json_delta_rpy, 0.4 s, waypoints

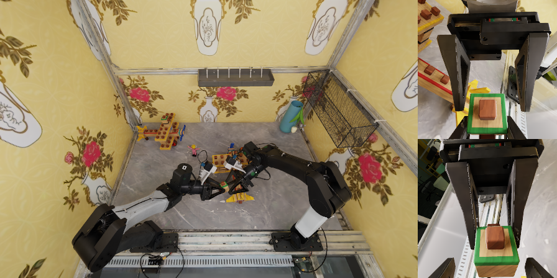R 179 -18 183, -46 80 -37, 80 19 -57, 63. L 176 17 183, 7 -96 -27, -81 -21 54, 31. Camera -141 58 882, 65 1 -76, 0 -100 -2

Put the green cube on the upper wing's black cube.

{"right": {"position": {"x": 7.7, "y": 3.5, "z": 4.2}, "rotation": {"roll": 1.7, "pitch": -1.9, "yaw": -0.2}, "grip": 0.19}, "left": {"position": {"x": 0.1, "y": -0.5, "z": 1.3}, "rotation": {"roll": -0.1, "pitch": 0.0, "yaw": -0.1}, "grip": 0.00}}
